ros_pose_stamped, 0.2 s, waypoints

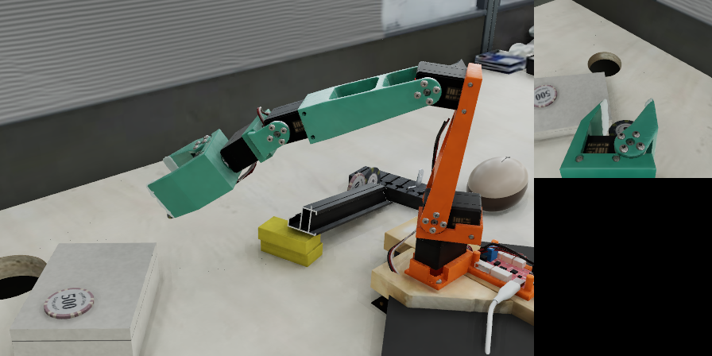R 239 -3 96, 82 -3 -58, 4 -99 10, 37. Camera 20 499 352, 22 -88 -42, -97 -24 -1
pose: {position: {x: 0.2386, y: -0.0026, z: 0.0956}, orientation: {x: 0.887, y: 0.042, z: 0.458, w: 0.036}}
gripper: {position: 0.0372}

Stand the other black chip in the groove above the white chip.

pose: {position: {x: 0.2088, y: -0.0363, z: 0.1018}, orientation: {x: 0.938, y: 0.002, z: 0.340, w: 0.063}}
gripper: {position: 0.0000}
